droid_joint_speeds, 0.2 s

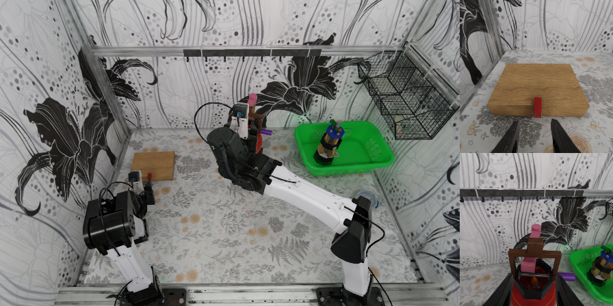R joints 57 112 116 -23 70 19, 392 26 394, 97 -23 -10, -23 -97 0, 46. L joints 19 105 21 68 15 4, 390 399 81, 96 6 -26, 6 -100 -2, 32. Camera -143 68 919, 63 0 -78, -1 -100 0

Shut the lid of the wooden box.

[0.00, 0.00, 0.00, 0.00, 0.00, 0.00, 0.49, 0.00, 0.01, -0.01, 0.01, 0.00, 0.00, 0.65]
